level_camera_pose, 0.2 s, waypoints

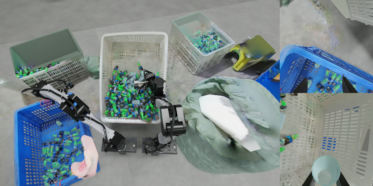R 49 781 608, -42 8 91, -13 -99 3, 28. L -470 908 470, 27 91 32, 76 0 -64, 48. Camera 1304, 2 87 50, 100 -2 0
R512695402458508591487401503028 L382727368527591532576500436048

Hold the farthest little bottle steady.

R511693403452500588482402490000 L396713369524593529566506425045
